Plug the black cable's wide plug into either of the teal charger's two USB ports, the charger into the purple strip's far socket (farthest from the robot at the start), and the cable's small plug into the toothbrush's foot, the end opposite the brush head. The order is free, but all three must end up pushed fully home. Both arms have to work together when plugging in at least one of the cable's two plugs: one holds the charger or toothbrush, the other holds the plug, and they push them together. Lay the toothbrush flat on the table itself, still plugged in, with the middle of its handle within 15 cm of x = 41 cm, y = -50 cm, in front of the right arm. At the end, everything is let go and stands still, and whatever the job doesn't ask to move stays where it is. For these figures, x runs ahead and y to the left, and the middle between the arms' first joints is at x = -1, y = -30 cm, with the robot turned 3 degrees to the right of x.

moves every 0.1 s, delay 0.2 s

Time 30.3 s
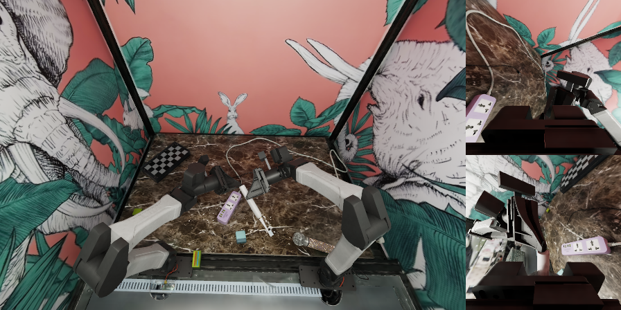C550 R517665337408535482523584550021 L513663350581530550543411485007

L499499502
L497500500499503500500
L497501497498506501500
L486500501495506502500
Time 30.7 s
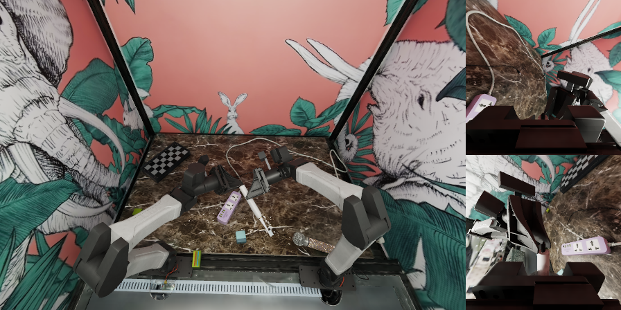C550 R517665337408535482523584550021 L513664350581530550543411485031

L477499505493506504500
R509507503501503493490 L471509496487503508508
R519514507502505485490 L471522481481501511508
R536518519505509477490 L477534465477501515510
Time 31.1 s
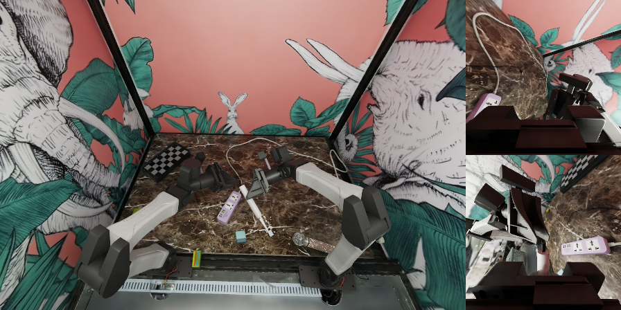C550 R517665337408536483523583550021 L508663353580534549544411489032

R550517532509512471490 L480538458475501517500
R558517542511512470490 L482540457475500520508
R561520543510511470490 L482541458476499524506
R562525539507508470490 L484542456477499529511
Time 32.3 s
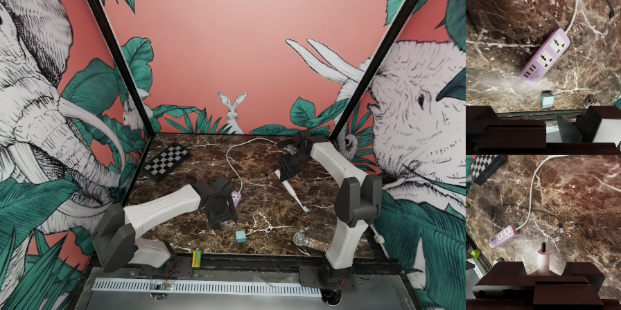C550 R560682368455588515580533550021 L501694316524597505595476520063

R564529524496500476490 L519512495498506517500
R553533525497500481490 L516509499499504510500
R543536524499500485490 L514507501499502505500
R524535517500500492490 L508505501
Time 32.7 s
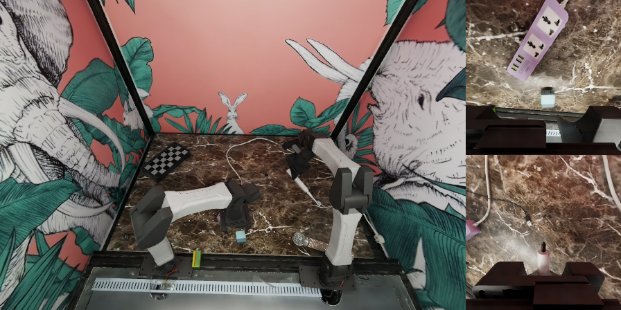C550 R578692377477596514587514548021 L508699312501600500600499510063

R509532513501500497490 L504504501
R501526507501500500490 L503504500
R500524499498500500490 L502504500
R500521494496500500490 L503504501
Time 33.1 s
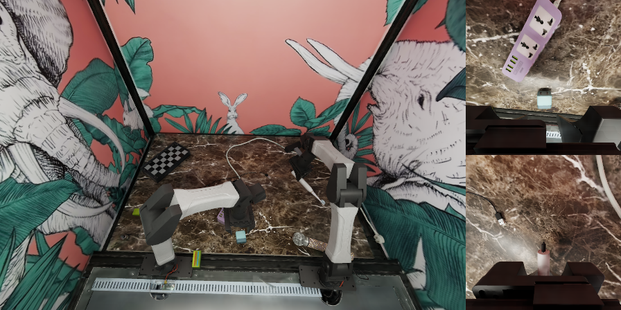C550 R586702382485598514588507546021 L510699312499600499600501509063

R500518493496499500490 L503504501
R500514493496500500490 L503504501
R500511494496500500490 L503504501
R500510496497500500490 L503504501
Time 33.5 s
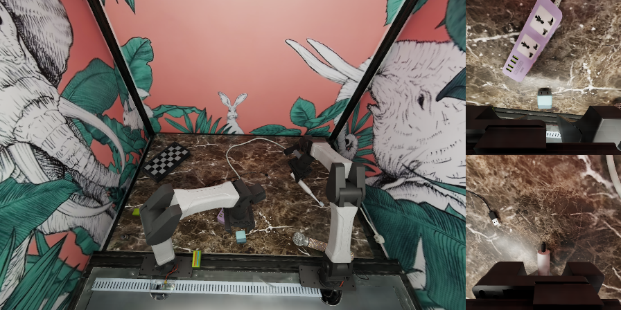C550 R586706381485598513588508546021 L509699312499600499600501509063

R500509496 L502503500
R500509496 L502502500
R500509496497499500490 L502500500
R500509495497499500490 L502500500
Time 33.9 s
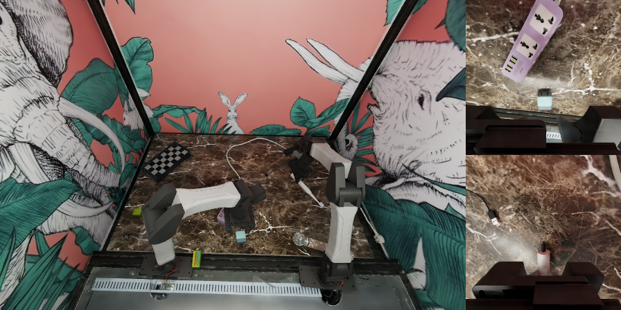C550 R586706381485598513588508546021 L510700312498600499600503509063

R500509495497500500490 L502500500
R500509495497500500490 L502500500
R500508495497500500490 L502500500
R500508496497500500490
R500508496497500500490
R500508496497500500490
R500508496
R500508496
R500507496
R500504497
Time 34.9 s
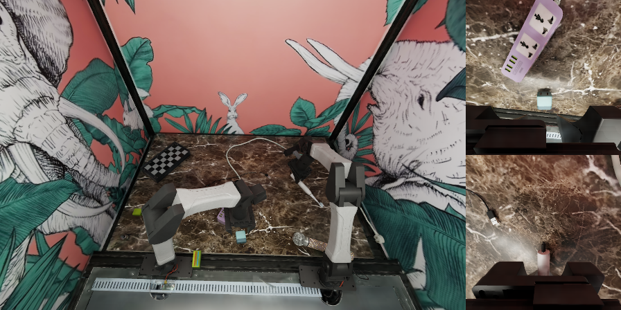C550 R586707381485598512588508546021 L510700312498600499600503509063

R500501497
R500500498
R500500498
R500500498
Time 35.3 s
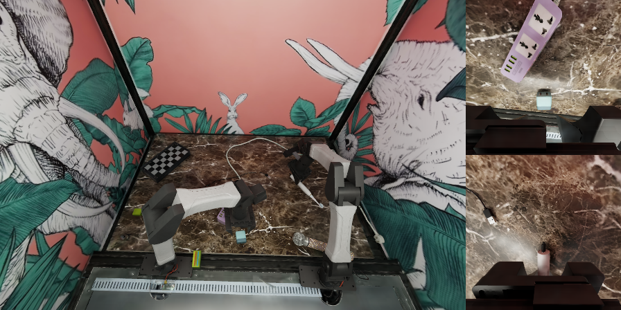C550 R586708381485598511588509546021 L510700312498600499600502509063

R500500498
R500500498
R500500498
R500500498
R500500498
R500500498
R500502499500500500490 L506505503501500498500
R500504501502500500490 L511509506502499496500
R500503501 L513519506502498495500
R500502502 L511528505501498496500
R500501502502500500525 L502532501500498499500
R500501502502500500525 L494532498499499502500
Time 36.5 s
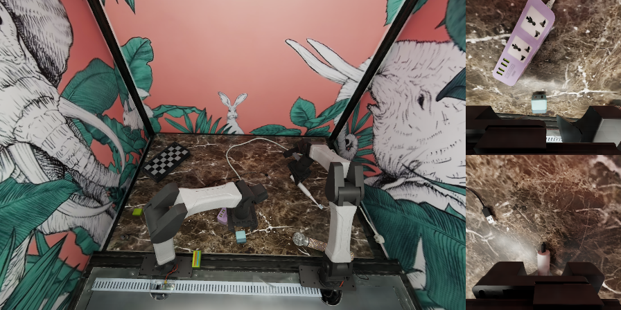C550 R586709380485598510588509546021 L514703314502600501599498510063

R500501502502500500524 L492523497498500503500
R501499503 L492516497498500503500
R502495498500499499500 L494511497
R502489492497499499500 L492510496
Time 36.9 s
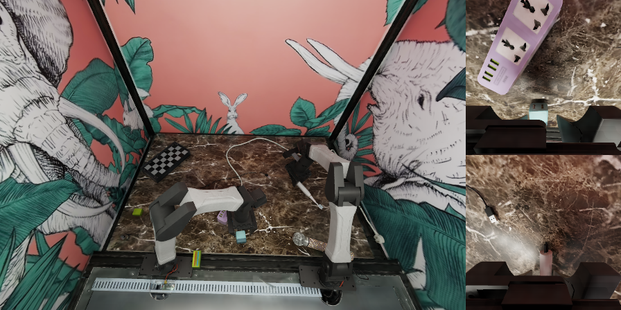C550 R585709380484598510588510546046 L513711314500600500599500511063

R503475489497498500500 L491509496
R503461487497497501500 L490508496498500503500
R488448508507490503500 L492506497
R472437529517484506500 L493505497
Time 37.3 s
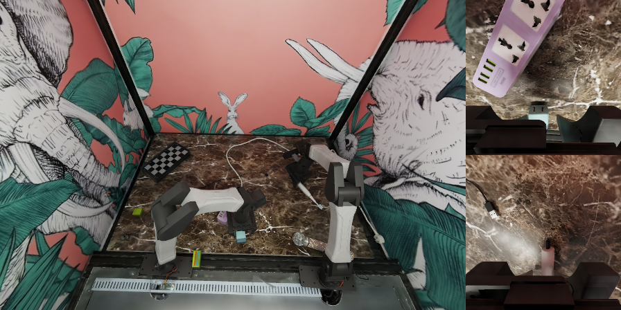C550 R585708376484599505588512546045 L513713314500600500599500511063

R450441547527478509493 L493505497
R432449556532473511493 L493504497
R424472548530472511500 L493503497
R425490543527473510500 L493503497
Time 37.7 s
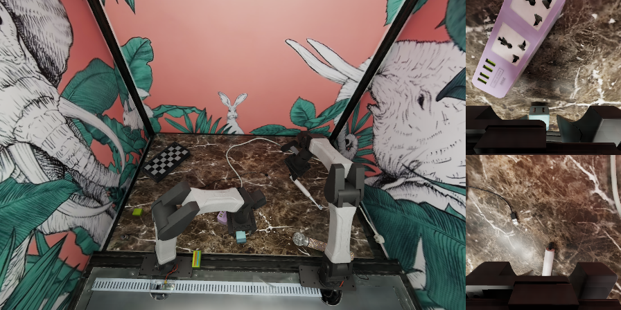C550 R579697383479597513581509559037 L513713314499600500599501511063

R442503528520479508500 L493503497
R457512516514485506500 L493503497
R474512505507491504500 L493503497
R484509498503494502500 L494503497
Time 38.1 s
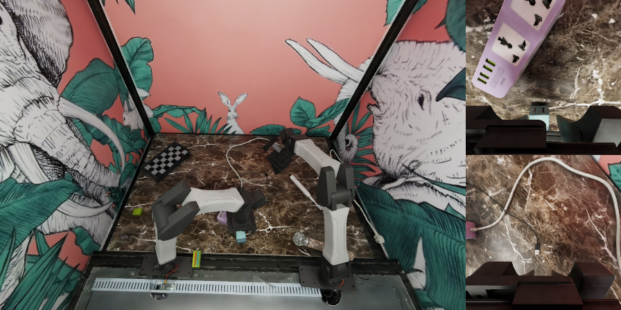C550 R558698390466591524562502578038 L513713314499600500599501511063

R491500502503497502500 L495503497
R493496503503498502500 L497501498
R493494504503498502500 L497501498
R493494504503498502500 L497501498
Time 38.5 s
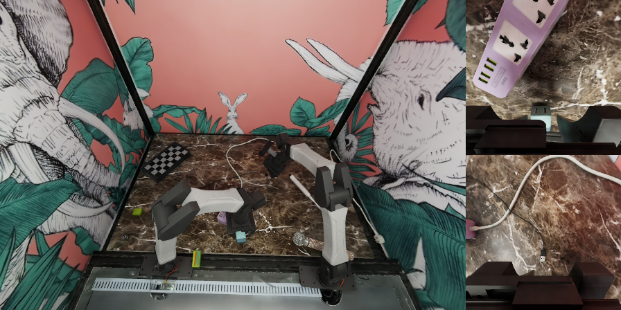C550 R555703389464591523559503581038 L512714313499600499599502511063

R493494504503498502500 L497501498
R493494504503498502500 L498501498
R493494504503498502500 L498501498
R494494504503498502500 L498500498
R496494503503498501500 L498500499
R498495503
R499495502
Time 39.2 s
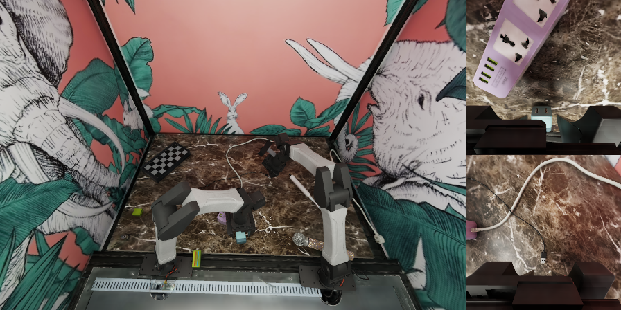C550 R554702389463590523558502582038 L511714313498600499599502511063

R500495501
R500496501
R500495501
R500495501
R500495501
R500495501
R500495501
R500496501
R500496501
R500496501 L500500500500500500460
R500496501 L500500500500500500460
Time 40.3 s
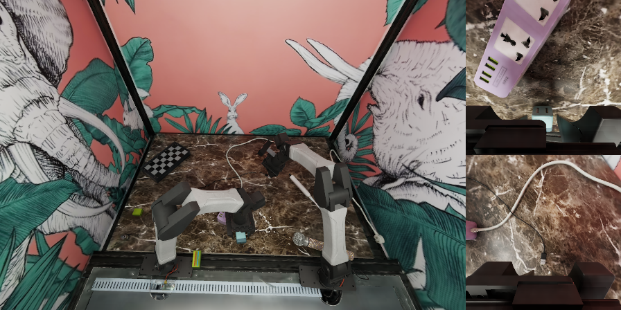C550 R554702390463590524557502582038 L511714313498600498599502511063

R500496500 L500500500500500499460
R500496500 L501500500501500499462
R500496500 L501500500501500499463
R500496500 L501500500501500499463
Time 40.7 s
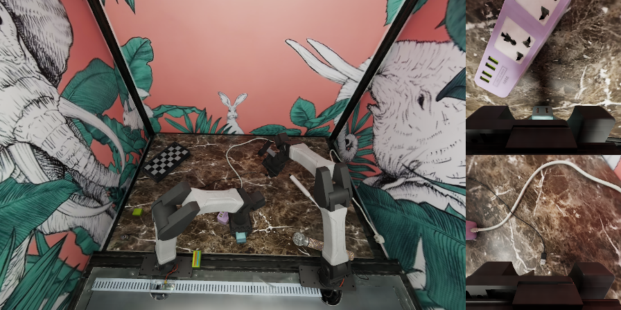C550 R554702390463590524557502582038 L511714313498600498599503511038

R500496500
R500497500
R500498500
R500498500
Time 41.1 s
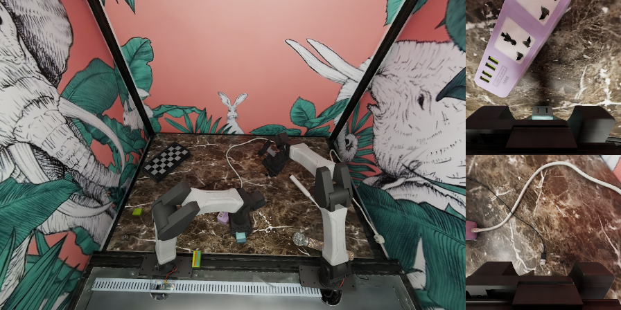C550 R554702390463590524557501582038 L511714313498600498599502511038

R500498500
R500498500
R500498500 L499496501500495501490
R500498500 L498491500499491503490
L507488507499475502490
L516485515500460501490
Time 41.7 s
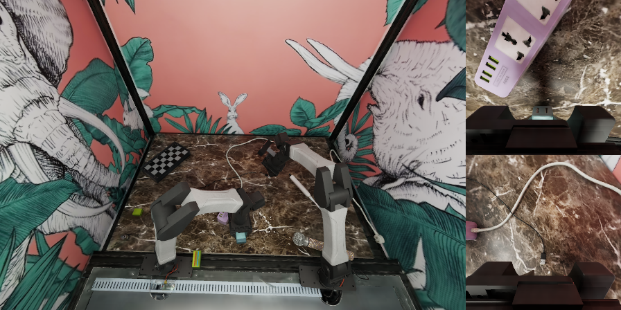C550 R554702390463589524557501582038 L511714313498600498599502512038

L525485525502451500490
L530488532503447499490
L529493533502451498490
L526498530501456499490
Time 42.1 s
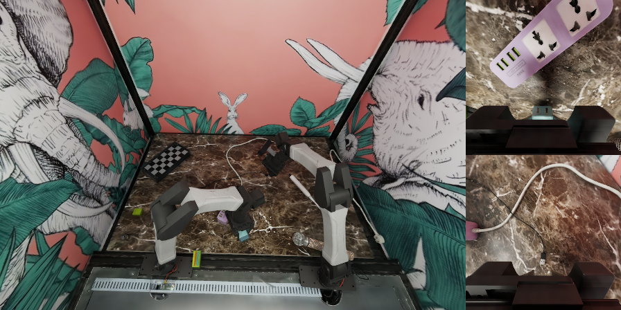C550 R554701390463589525557501582038 L515711316498600497590503543038

L518504522501472500490
L514507515502486499490
L508507510501495499490
L505507507501499500490
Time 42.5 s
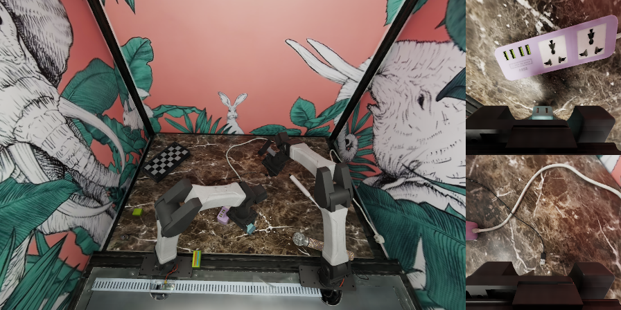C550 R554701390462589525557501582038 L521712323499600498569502573038

L502506505
L500506504
L500504504
L500504504
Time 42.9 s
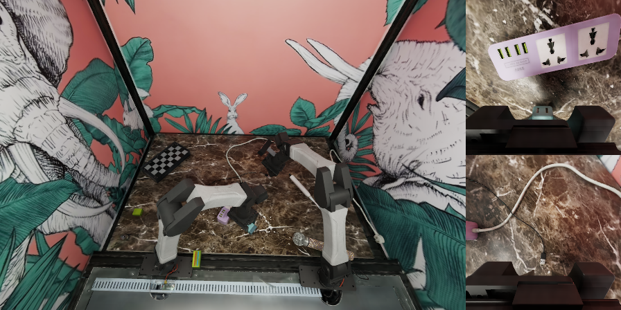C550 R554701390463589525557501582038 L523713323500600499567501574038

L501503504
L501503504
L501503504
L500503504
L500503504
L500503504
L501502504
L501502504
L501502504
L501501504
L501501504
L501501504500499501527
L501501504500499501527
L501501504500499501526
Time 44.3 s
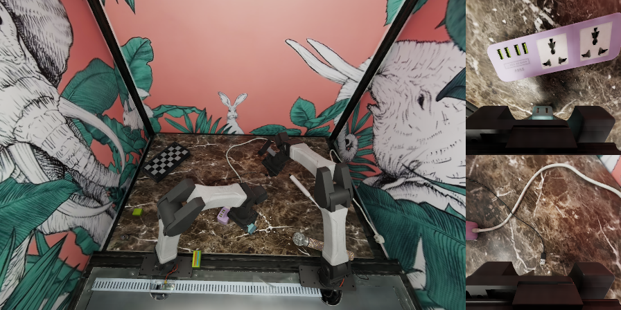C550 R554701390463589525557501582038 L522714323499600499567502574038

L501500504500500501508
L495495499498502503500
L489490493496504505500
L488474489493515503500
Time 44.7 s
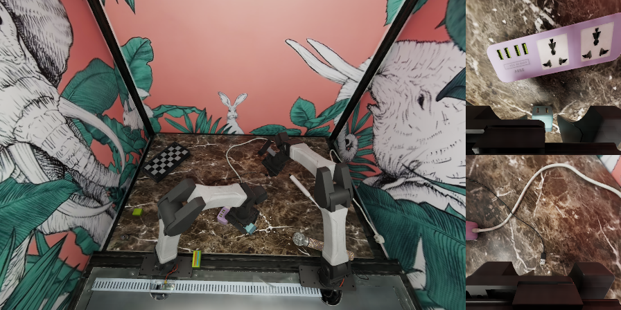C550 R554701390463589525557501582038 L522714324499600498567502574065

L489460486491525500500
L494456489488539493500
L497459492486549487500
L496467494485552484500
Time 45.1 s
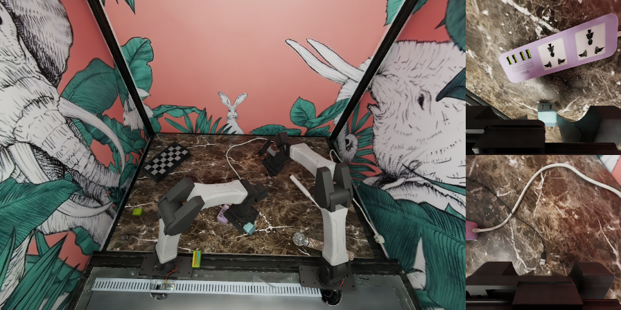C550 R554701390463589525557501582038 L519709321495600493576509564065

L495476495485552484500
L494484494485551484500
L494486494486550482500
L495485495488548479500
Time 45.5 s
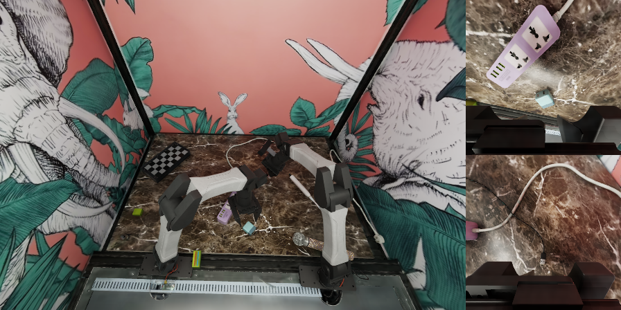C550 R554701390463589525557501582038 L519699322504598482597501524065

L497485497489547476500
L498486498491546473500
L500489499492545471500
L500491500494544469500
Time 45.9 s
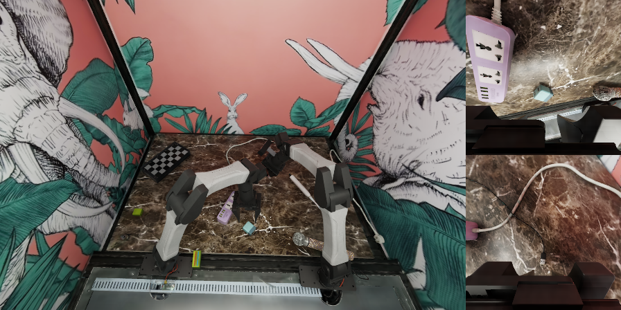C550 R554701390463589525557501582038 L517696322511594468596482481065

L501492501495543467500
L502493502498541464500
L503494502499540462500
L504496502501538461500
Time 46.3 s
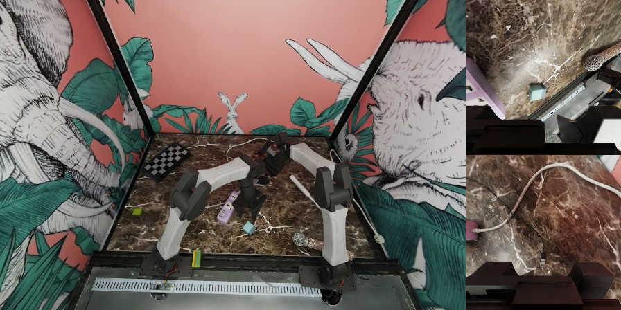C550 R554701390463589525557501582038 L516694323521588457573456447065

L504498502503537460500
L505500502505536458500
L504501502506534457500
L505501503509532455500
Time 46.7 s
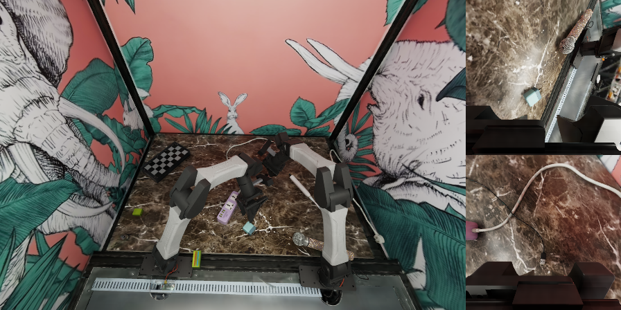C550 R554701390463589525557501582038 L516694325533579448531439427065

L507499504511530453500
L508497505514528451500
L510493506517526449500
L510492507520524448500
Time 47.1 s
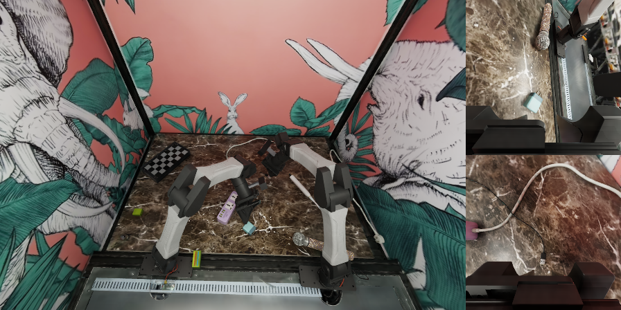C550 R554701390463589525557501582038 L515699325544567440485440422065

L510492507521522447500
L509495507522518450500
L507497506521515453500
L504498504517510462500
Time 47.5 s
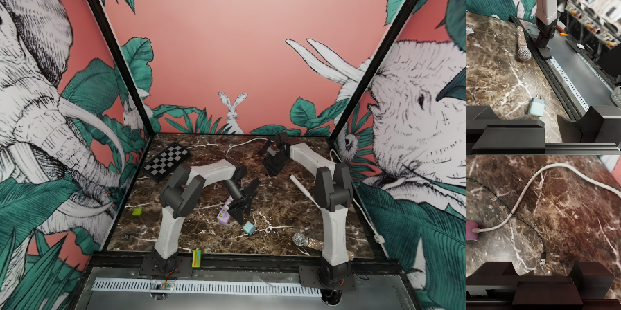C550 R554701390463589525557501582038 L515701327557553437447466423065

L502498503514507470500
L501496502508503481500
L499495500504501490500
L502491502502500493500
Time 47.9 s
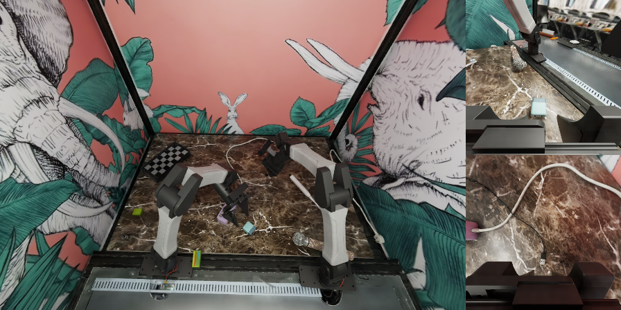C550 R554701390463589525557501582038 L513705326565542437433492426065

L503490502502500495500
L504490501502500495500
L503490501501499496500
L503490501501499496500
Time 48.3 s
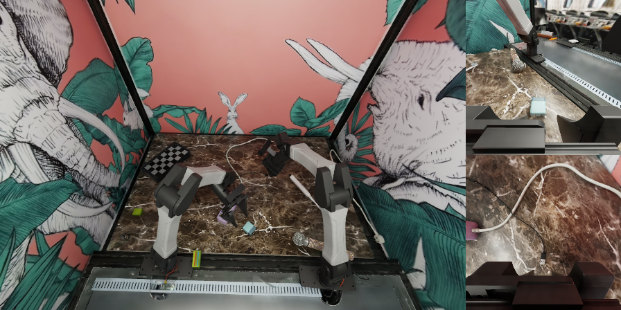C550 R554701390463589525557501582038 L513706326566541437432496426065

L503490501501499496500
L503490501501499496500
L504490501501499496500
L504490501501499496500
L503491502501500496500
L502493501
L502494501
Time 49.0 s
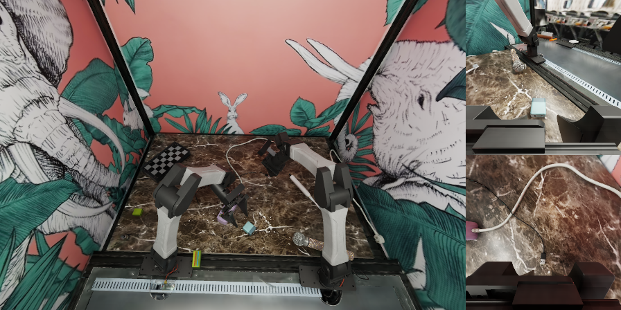C550 R554701390463589525557501582038 L513705326567540438433497426065

L502494501
L502494500
L502494500
L502494501
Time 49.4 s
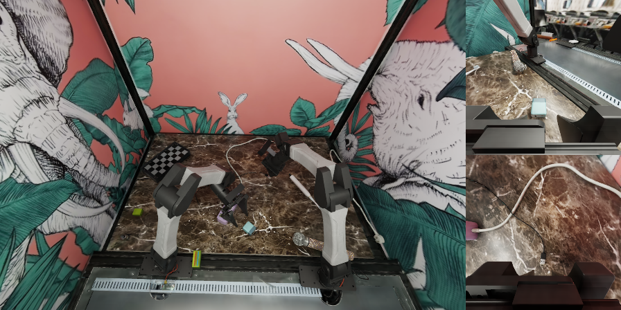C550 R554701390463589525557501582038 L513705327567540438432499426065

L502494501
L502494500
L502494500
L502494501
L509498506502498497500
L516503510504497494500
L522510508504496493500
L525516503503496494500
L522517494501498497500
L519515488499500498500
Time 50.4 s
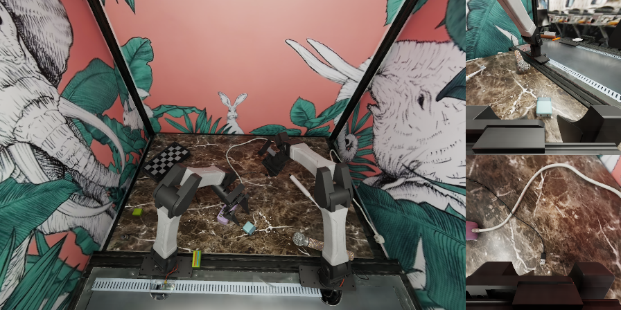C550 R554701390463589525557501582038 L516707329570540441435503424065

L513509489498500499500
L508506490498500500500
L505504492
L504503492498501500500
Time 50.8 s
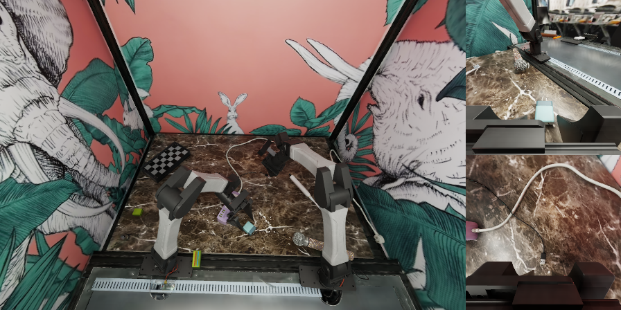C550 R554701390463589525557501582038 L520712325570540441435503424065

L504501493
L503500494
L502500495
L502500495
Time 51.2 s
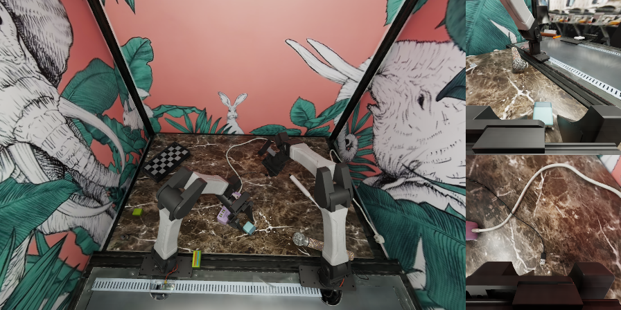C550 R554701390463589525557501582038 L520713324570540441435502424065

L502499496
L502499496
L502498496
L502498496
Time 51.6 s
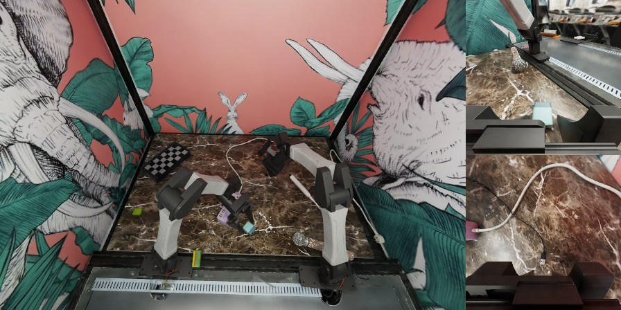C550 R554701390463589525557501582038 L520714323570540441435502424065

L502498496
L502498496
L502498496
L502498497
L502499498
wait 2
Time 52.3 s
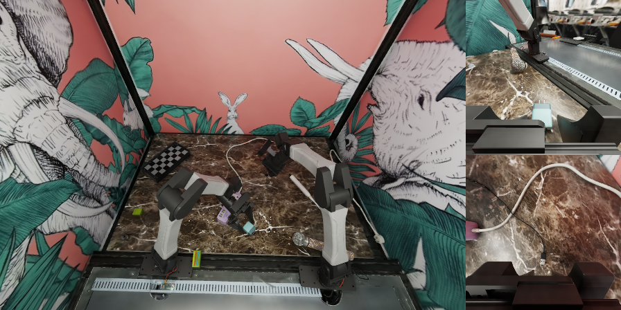C550 R554701390463589525557501582038 L521713322570539440434502425065

hold
R498503505501507500500 L501500500499500500460
R496505511502513501500 L501500500499500500460
R491513512502513501500 L500500500499500500460
R487520512501512500500 L500500500500500501462
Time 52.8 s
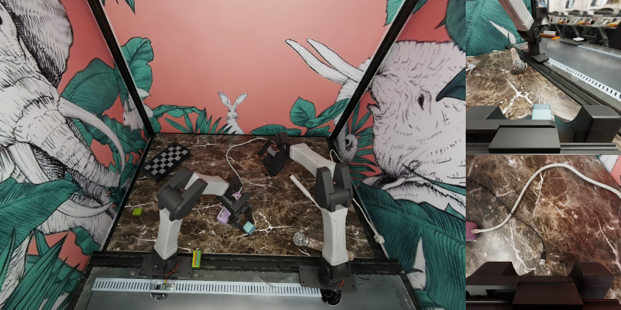C550 R553701390463589526558501581038 L521713322570538440434501425045

R488525507499506500500 L500500500500500501463
R490528503497502499500 L500500501500500501463
R495525501496501499500 L500500501
R498520502497501499500
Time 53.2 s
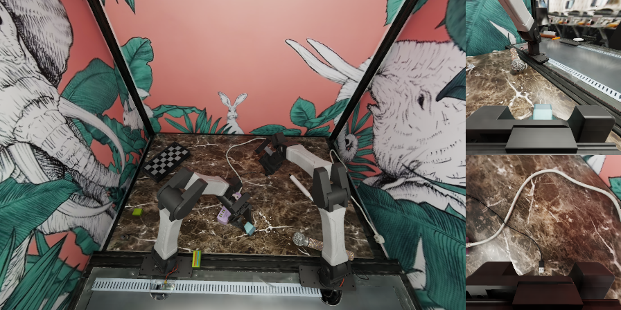C550 R549703393465588532565499576038 L521713322570538440434501425038

R498514503 L497495497498500502490
R498511504 L494490494495500505490
R498510504 L490477492492498509490
R498510503 L489464492490497512490
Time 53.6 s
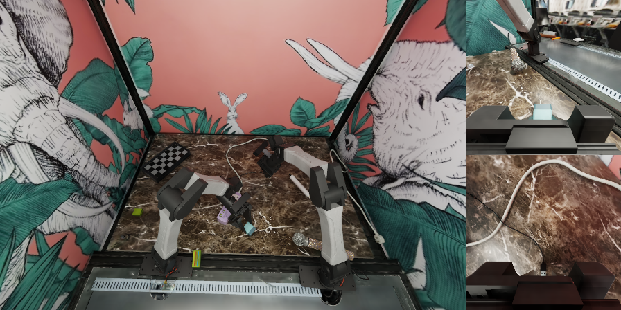C550 R549707392466589530565500576038 L520713322569538439434500425038

R498510503 L490455500487490521490
R498510502 L491453507484484530490
R498510502 L491464513481479536490
R498510502 L489475515479476540490
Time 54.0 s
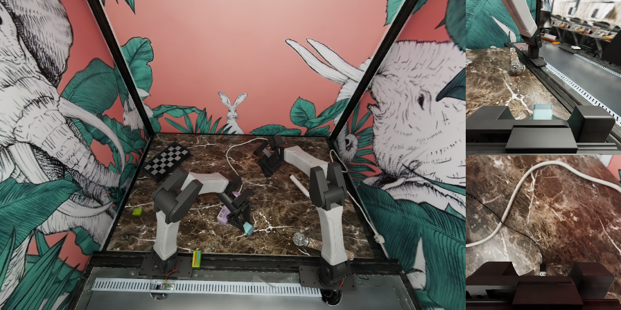C550 R549707393466589530565499576038 L518704320568540438439484423038

R498510502 L487484514478474541490
R499510502 L486488516477473542490
R499510502 L487491517477471541490
R499508502 L488494517477470540490
